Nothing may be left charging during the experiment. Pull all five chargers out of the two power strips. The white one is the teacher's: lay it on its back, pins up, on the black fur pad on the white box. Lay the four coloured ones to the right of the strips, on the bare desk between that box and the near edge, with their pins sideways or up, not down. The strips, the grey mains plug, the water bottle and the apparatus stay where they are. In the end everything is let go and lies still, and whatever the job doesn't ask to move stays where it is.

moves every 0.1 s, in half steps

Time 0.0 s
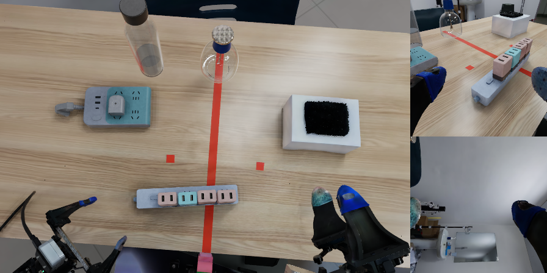C576 R539603266466493594495401491091e560592164 L456658255575499566566497425092e433616194

R500518500488494505500 L508500502494500506494
R500534504474488509500 L516498505491502513494
R500558504459480514493 L526492507487502519486
R500568504451476517493e542504528 L534494506481502525489e492466460
R500572502447474517492e542512536 L540490506479502527484e490464462
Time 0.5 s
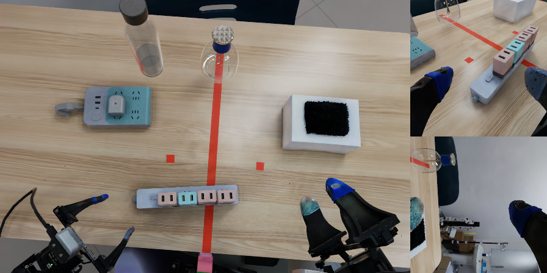C576 R538616266452516586509403523085e569590170 L461659257574520565566499425075e433612188

R504564506451476519495 L546494500475506527489
R502564506449474517493 L544492504476506529483
R502564506449474517495 L542488508478502529488e501486482
R502564504449474519493 L543488510479502527483e494488494
R502566504447474519495 L546492504475506527488
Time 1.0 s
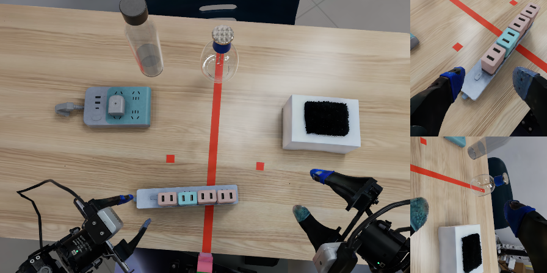C576 R538632267429538559515426565075e582592186 L471659259565554553564499423049e433609184

R504568504447474519494 L544490508478506529483
R506566504447474519500 L547484516481506527488e490520533
R504572504445474519493 L549482519481504527483e483528553
R502570508447476519495 L549484517480508529488
R488582509443476519492 L549484521481508527483
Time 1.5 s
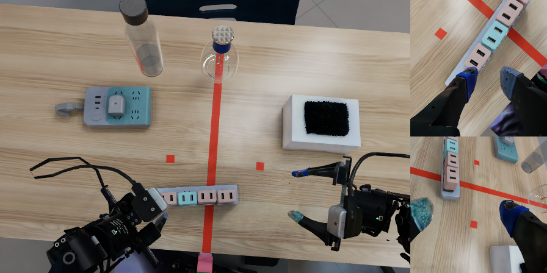C576 R537649266412542520505467594065e585600208 L481660259547582534561498421023e434615192

R481588511443480519494e469542628 L552486527483506527488
R462590506454484508494 L556494529485506525487e543556594
R448594503462488500500 L558500531485504523492e549546598
R440572501476494497500 L543512526489504521489
R450554501484498495500 L537514524493502514494
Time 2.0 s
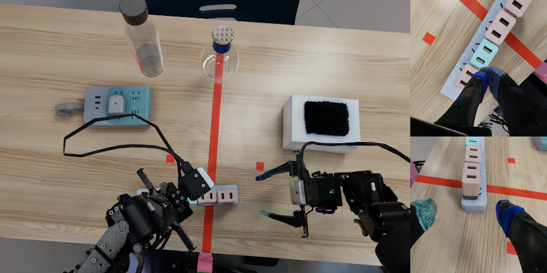C576 R524668266408538497496498600059e575610228 L491662263528594519559498419000e443626210

R474528501492500496500 L521508515496500508500
R494510502 L511500509e503502518
R498498504 L502498506e495498510
R500498504 L500500504
L500500504
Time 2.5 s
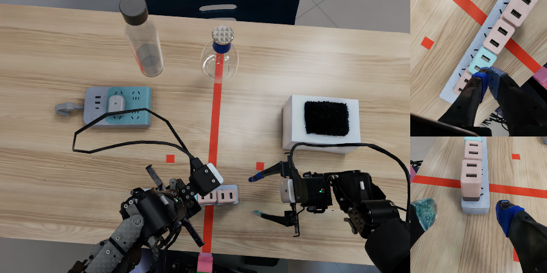C576 R522671266408539496496501600059e573611230 L494662264526595518559499419000e446627214

hold
hold
hold
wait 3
R482510501500498500494 L492520504
R462518502500498500495 L484538509
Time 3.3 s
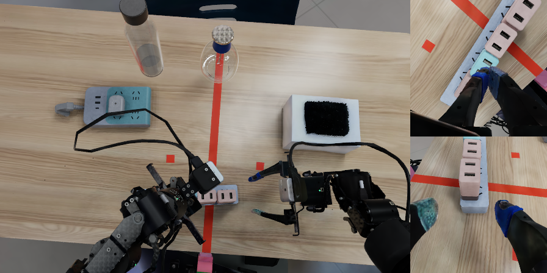C576 R521672266409540496496501600055e572612230 L494664265528594519559499419000e445627214

R450522501500498500494 L482544503
R450522497 L486538497
R458522494500500500495 L487530487e478492495
R460522494 L483526477e471488490
R476514497 L485518479
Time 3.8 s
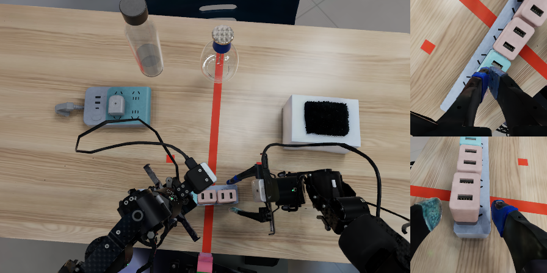C576 R510676266409540494494501600049e566615232 L492670266529593521559500419000e441625214

R492506498 L487516479494502504500
L487516479492502506500
L487516481492502506500
L487516481492502506500
L487516481492500506500
L487516481492500506500
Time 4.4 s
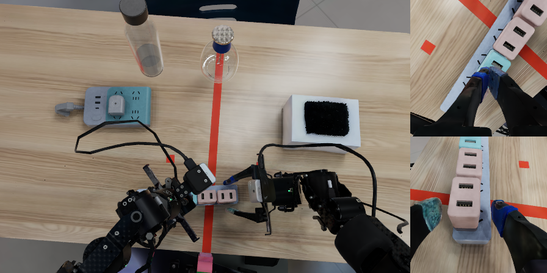C576 R509677266408540494494501600049e565616232 L492670266530593522559500419000e441625213

L487516481492502506500
L487516481492502506500
L487516481492500506500
L487516481492500506500
L487516483492500506500
L487516481492500506500
R502500500500500500494 L487516481492500506500
R504498500500500500494 L487516481492500506500
R504498500500500500468 L489516481492500506500
R502498498500500502470 L487516481492500506500
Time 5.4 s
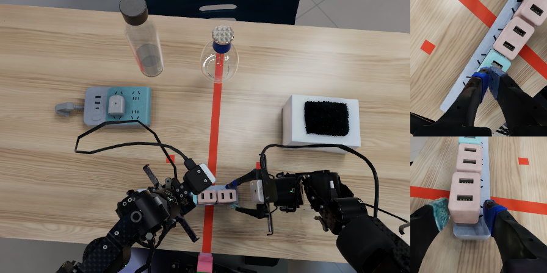C576 R510677266409541495495501600029e565616232 L492670266530593522559500419000e441625213

R498498498500498502482 L487516481492502506500
R498500498500498500489 L487516481492502506500
R498500500500500500489 L487516481492500506500
R498498500500500500489 L487516483492500506500
R496492500 L487516483492500506500
R496488500500498502490 L487516481492500506500
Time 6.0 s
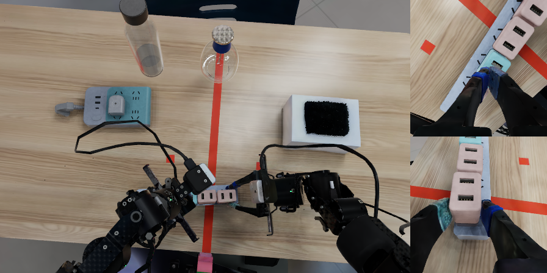C576 R510677266409541495494500600026e566616232 L492670266530593522559500419000e441625213

R496484502 L487516481492500506500
R496480502500500506490 L487516483492500506500
R494472504498502508490e518486505 L487516483492500506500
R492464506498502508490e520482505 L487516485494500508500
R493464510502500508490 L485516485494500508500
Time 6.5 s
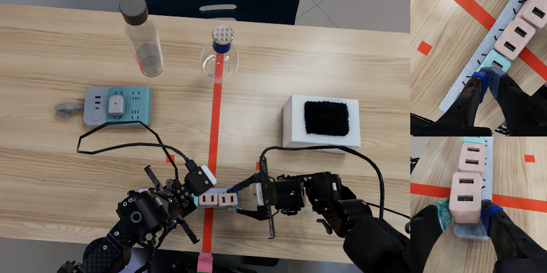C576 R511677264411544493493502600026e568614231 L493670265531593520558499418000e441625213

R489466515503502512490 L483516487494500508500
R489470515501504514490 L481518487494498508500
R489470515501504514490 L481518487494498508500
R487470515501504514490 L481518487494498508500
R487470515501504514490 L481518487494498508500
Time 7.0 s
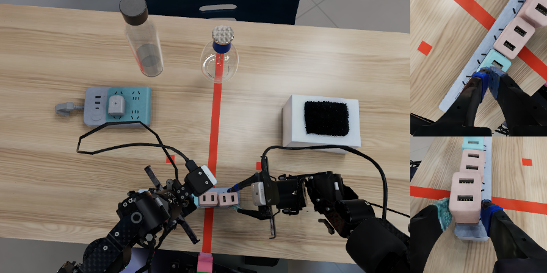C576 R511673265409540494495502600026e569613231 L492670265531593521558499418000e441625213

R491480513502502508490 L483516487494500508500
R498508498 L485516487494500508500
R500510494 L485516487494500508500
R500508494 L485516487494500508500
R500506496 L485516487494500506500
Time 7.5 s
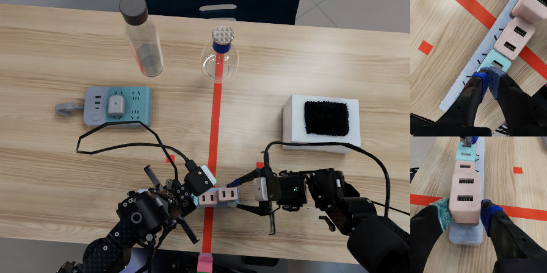C576 R510672266408539496496501600026e569613232 L492670265530593521558499419000e441625213

R498504496 L485516487494500506500
R500502498 L485516487494500506500
L485516487492498508500
L485516487492498506500
L485516487494500506500
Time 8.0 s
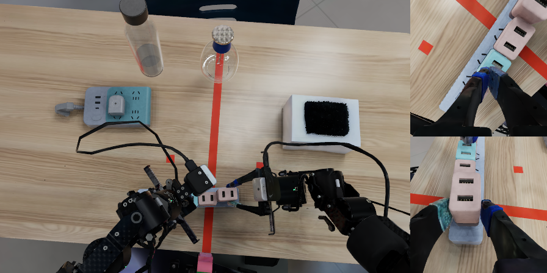C576 R510672266408539496496501600026e570612232 L492670265530593521558499419000e441625213

R504472498500500496490 L485516487494500506500
R508444496500500494490 L485516487494498506500
R537444486499502476490 L485516487494498506500
R571470478497502452490 L485516487494500508500
R594496469495504438490 L485516487494500508500
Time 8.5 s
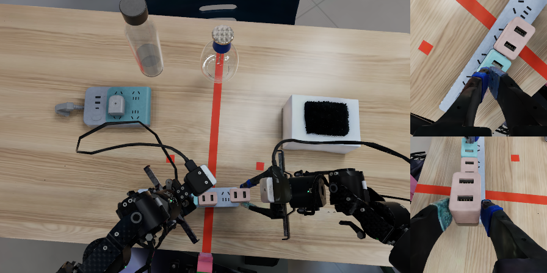C576 R519664265419559499500502600026e582600229 L492670265530593521558499419000e440625213

R590502469495506438490 L485516485494500506500
R587508471497508438490 L485516487494500506500
R587506473497508438490 L485516487494500508500
R589504475497508438490 L485516487492498508500
R589504475497508438490e510488469 L485516487492500508500
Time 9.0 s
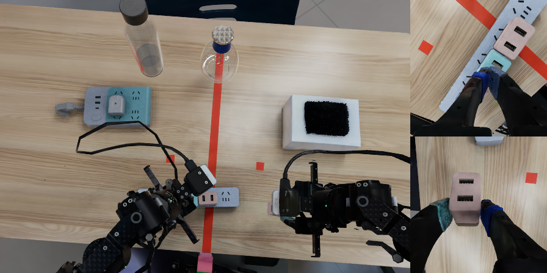C576 R541667258462592499508504600026e589589223 L492670265530593521558499419000e440625213

R591506475497510438490e505498474 L485516487494500506500
R589504477497510440490 L485516487494500506500
R595508475497510438490 L485516487494498506500
R595512473495510438490 L485516487494498506500
R585536471493508446490 L485516487494500506500
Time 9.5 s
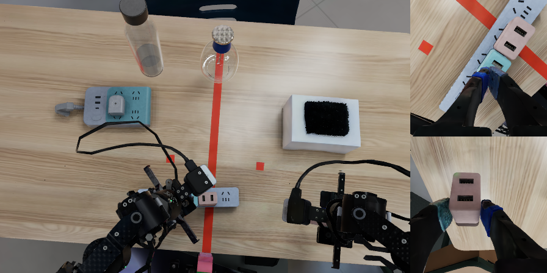C576 R563669253513599499518499598026e589590220 L492670265530593521558499419000e440625213

R571558476494506456490e480550497 L485516487494500506500
R557568479494504468490e476556493 L485516487494498508500
R543566486495504478490 L485516487494498508500
R530538492495504486490 L485516487494500506500
R518512495498504494490 L485516487492500506500
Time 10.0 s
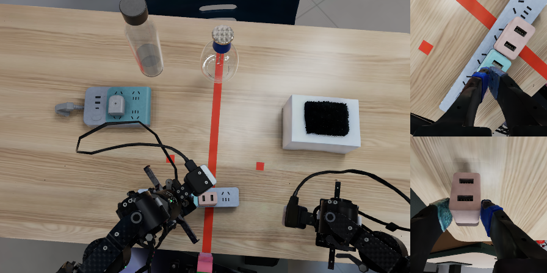C576 R571682250532595495519499598026e584600221 L492670265530593521558499419000e440625213

R514500495 L485516487492500506500
R512498495 L485516487494498508500
R514498495 L485516487494498508500
R516498495 L485516487494500508500
R510500497 L485516487494500506500
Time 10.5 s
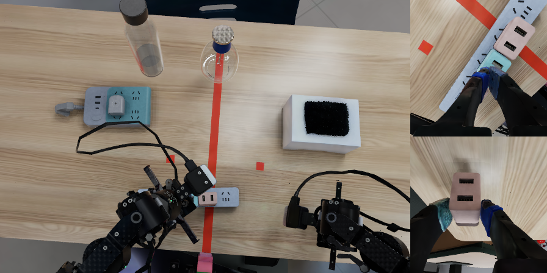C576 R572682250532595495520499598026e584600221 L492670265530593521558499419000e441625213

R506500498 L485516487494500506500
L485516487494500508500
L485516487494500508500
L485516487494500506500
L485516487494500506500
L485516487494498508500
R500512500 L485516487492498508500
R500522500 L485516485494500508500
R498522500 L485516487494500506500
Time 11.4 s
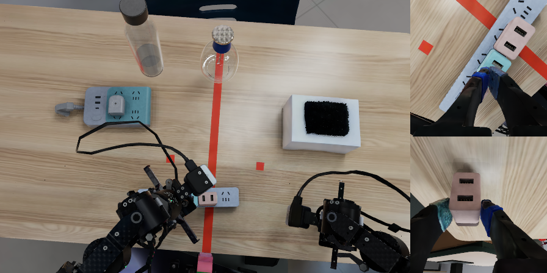C576 R574684250533594495521498598026e584601221 L492670265530593521558499419000e441625213

R494516498 L485516487494500506500
R498508498500498500521 L485516487494500506500
R498504500500498500521 L485516487494500506500
R496502498498498500515 L485516487494498506500
R496502498e496508494 L485516487494498508500
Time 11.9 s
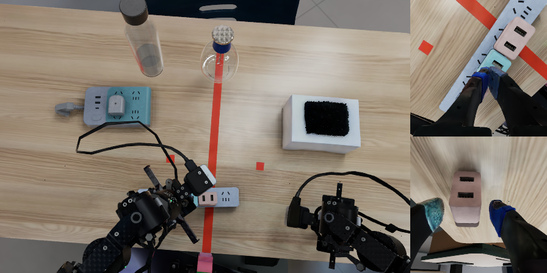C576 R573686250534594494520499598045e584602221 L492670265530593521558499419000e440625213

R496502500e496508494 L485516487494500508500
L485516485492500508500
R500498504 L485516485492500506500
R480476503503500516500 L485516487494500506500
R460452504506500532500 L485516487494498506500
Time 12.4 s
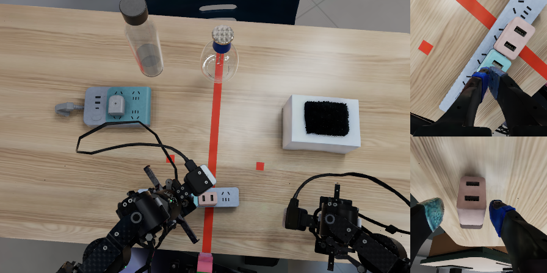C576 R571684249527596495520500598045e584601220 L492670265530593521558499419000e440625213

R433440516509498550500 L485516487494498508500
R407442523509494564500 L485516487494500508500
R393460530508488572500 L485516487494500506500
R398476535508486570500 L485516487494500506500
R404486537506488568506 L485516487494500508500
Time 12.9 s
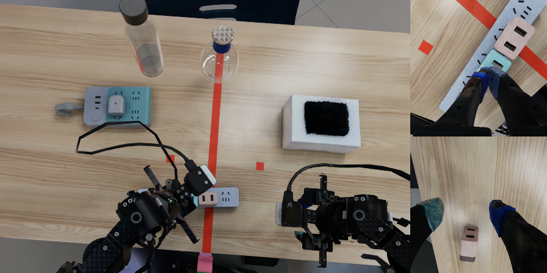C576 R546674255469595500511504599046e588594218 L492670265530593521558499419000e440625213

R402488537506488568506 L485516487494498506500
R404490537506488568505 L485516487494500506500
R405494527502486568500 L485516487494500508500
R401498529502488566500 L485516487492498508500
R398502531501490564500 L485516487492500506500
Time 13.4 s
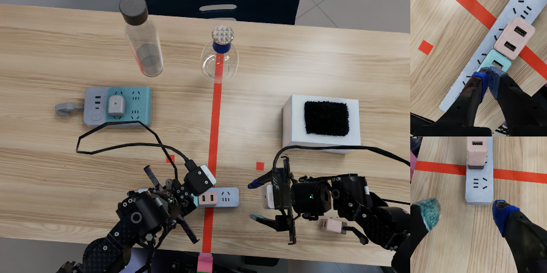C576 R519670263419559497497502600051e580603228 L492670265530593521558499419000e441625213

R405520517501494550500 L485516487494500506500
R418538508500498534500 L485516487494498506500
R438540497497500514500e434554506 L485516487494498508500
R450536493e452540493 L485516487494500508500
R472514501498506502500 L485516487494500508500
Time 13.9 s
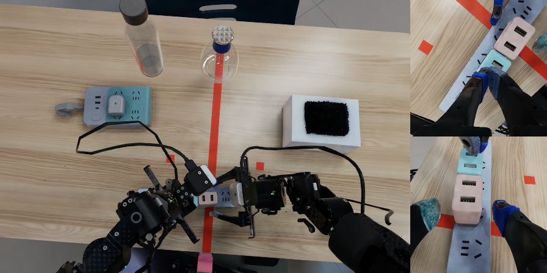C576 R500676264408539494493501600051e564615234 L492670265530593521558499419000e441625213

R494506502 L485516487494500506500
L485516487494500506500
R504502500 L485516487494500506500
L485516487494500508500
L485516487494498508500
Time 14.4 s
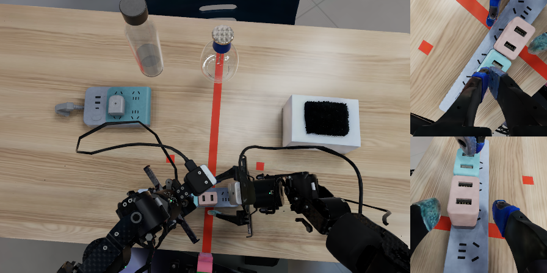C576 R500676265408539495494500600051e564616234 L492670265530593521558499419000e440625213

L485516487494500508500
L485516487494500508500
L485516487494500506500
L485516487494500506500
L485516487494500508500
L485516487494498508500
L485516487494500506500
R500500500500500500462 L485516487494500506500
R500500500500500500462 L485516487494498508500
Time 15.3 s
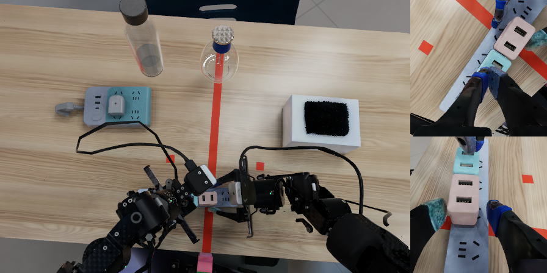C576 R500676265408540495495501600033e564616233 L492670265530593521558499419000e440625213

R500500498500500500475 L485516487492498508500
R500500502500500500488 L485516485492500506500
R500500502500500500488 L485516485492500506500
R498500502500500500488 L485516485494500506500
R498496502 L485516487494498506500
R498490502500500502490 L485516487494498506500
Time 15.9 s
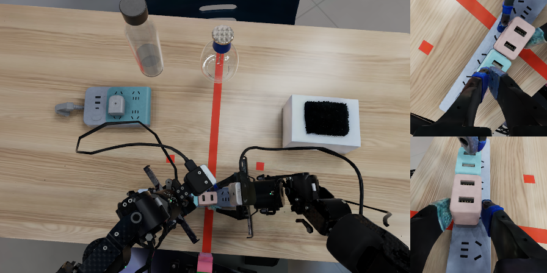C576 R500676264408540495495501600026e564616233 L492670265530593521558499419000e440625213

R496486502 L485516485492500508500
R494482504 L485516485492500508500
R494474508498500506490 L485516485494500506500
R492468508498500508490 L485516487494500506500
R490470509498502508490 L485516487494500508500
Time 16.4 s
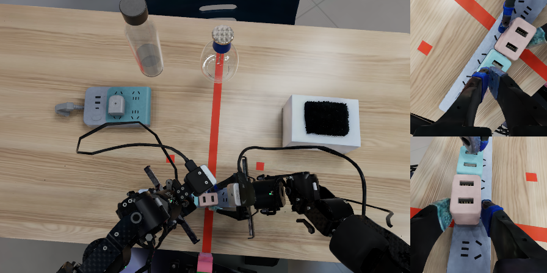C576 R500676264410544493493501600026e565615233 L492670265531593521558499419000e440625213

R489470511501502510490 L483516487494498508500
R489470513501504512490 L483516489494500508500
R489470513501504514490 L483516487494500508500
R489470513499504514490 L483516489494498508500
R489470513499504514490 L481516489494498508500
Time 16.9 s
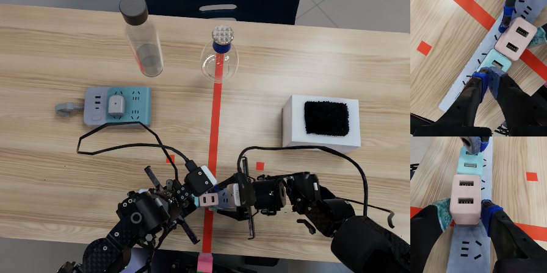C576 R500674264409542494494502600026e566615232 L492670265531593521558499419000e440625213

R489474513501502512490 L483516489494500508500
R494500504 L485516487494500508500
R498508492 L485516487494500508500
R498508492 L485516487494500508500
R498508492 L485516487492500508500
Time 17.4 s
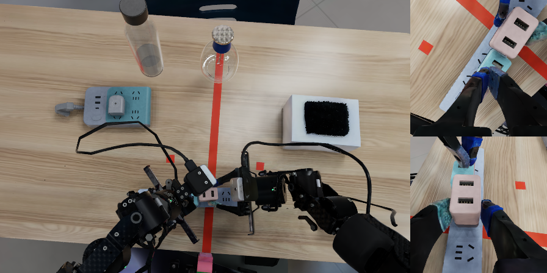C576 R500672266408539496496501600026e566614233 L492670265530593521558499419000e440625213

R498504494 L485516487492500506500
R498502496 L487516487494500506500
L487516487494498506500
L487516487494500506500
L487516487494500506500
R504476496 L487516487494500506500
R508450494500500496490 L487516487494500506500
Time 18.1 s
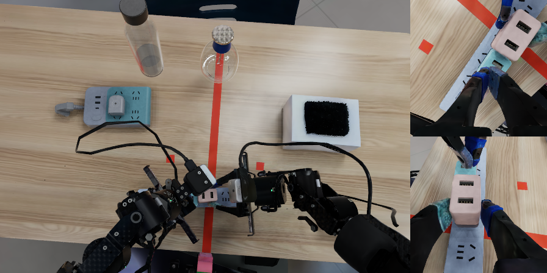C576 R499670265409541495494500600026e569613232 L492670265530593521558499419000e441625213

R542448496497504480490 L487512487494500506500
R574464498498506462490 L487506487494500506500
R602492501499506446490 L489500489494500506500
R602504499497506442490 L491494490494500506500
R602510501497508442490 L494488496
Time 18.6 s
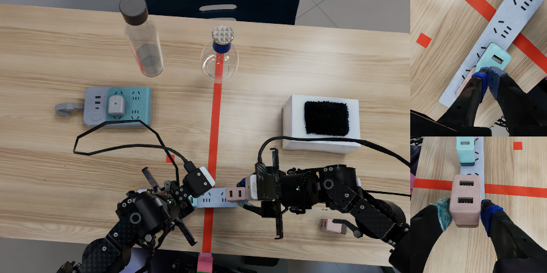C576 R517665266428570499502504600026e582599230 L490670263526595517558499418000e440625213

R600508503499508442490 L500482502e489496515
R604510502497508440490 L500476506e483494517
R602508503497510442490 L499474510
R602508505497510442490 L493480512506500498500
R604508502497510442490e505498488 L489486511
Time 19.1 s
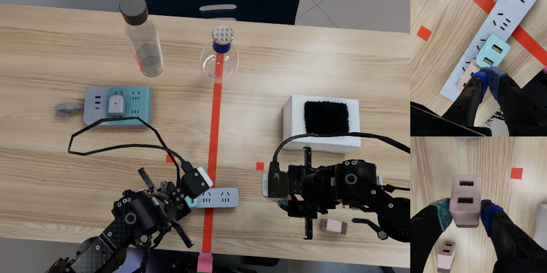C576 R541667266471596499510504599026e586593229 L488667263525596516558498418000e437624215

R604506504497510442490e501508490 L484492509
R604504504497512444490 L484496507e472484505
R606512502497512444490 L484498503e470482506
R606520502497512444490 L482498503
R592542501495508452490 L486496509
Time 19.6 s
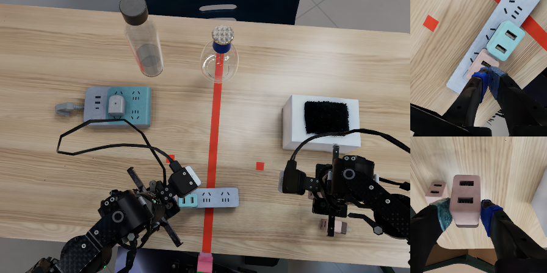C576 R564671267517599497518500598026e584595229 L483668263525595516558499419000e432621215

R576556500496506464490e476542503 L488496507
R556562495495504476490e476544497 L490496505
R548560489495506482490 L492498502
R534532496497506488490 L498496502e486490505
R524510493498504494490 L502496502e490492507
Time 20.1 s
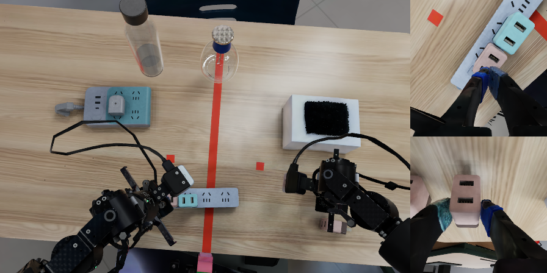C576 R572682267532595495519499598026e579603231 L481668263525595517558499419000e430619215

R518500495 L504494504
R516500495 L506492508
R516498495 L506492508
R518498495 L506492508
R512500497 L506494506
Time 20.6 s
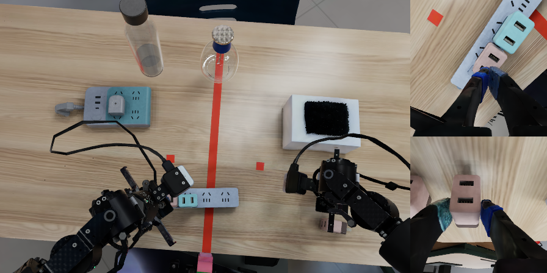C576 R573683267532595495519499598026e579603231 L481668263525595517558499419000e429619216

R510500497 L504496504
R506500498
R504500498
hold
hold
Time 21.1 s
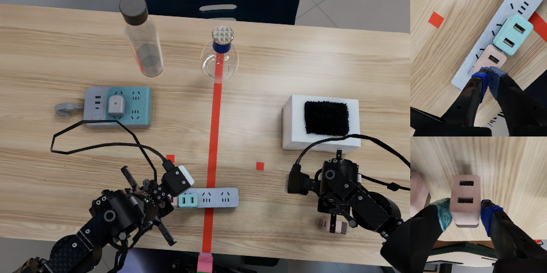C576 R574683267533594494519499598026e579603231 L481668264526595518558499419000e429619216

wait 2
R500510500
R500522500
R500522500
R494516498
R498508500500500500521
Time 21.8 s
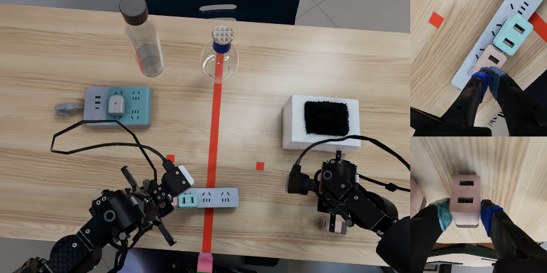C576 R575685267534594495520498598028e578604231 L481668264526595518558499419000e429619216

R496506498500500500521
R498504498500500500515
R496502500
R496502498
hold
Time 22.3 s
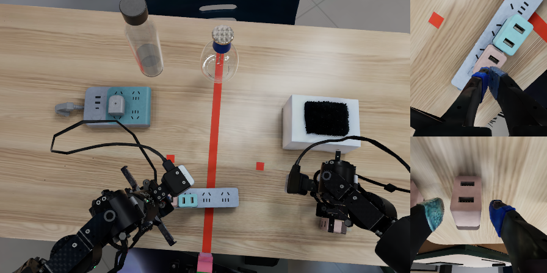C576 R575686267534594495520498598045e579604231 L481668264526595518558499419000e429619216

hold
R480476501503500516500
R460452504506500532500
R426438506509498552500
R396438510510494566500 Le490494509
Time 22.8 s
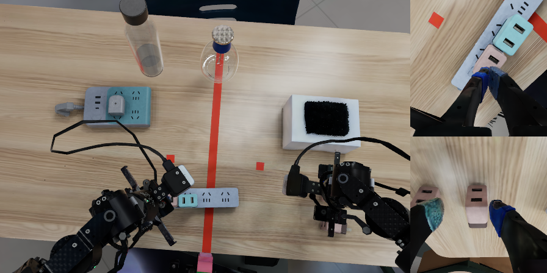C576 R564679266508600497519502598045e583599228 L481668264526595518558499419000e429619216

R372456507510488572500 Le491492511
R368474501508486572500
R368484495506486572506 L498510502500504500500
R375488491504486570506 L496520500500508500500
R376488495504486568505 L487528491
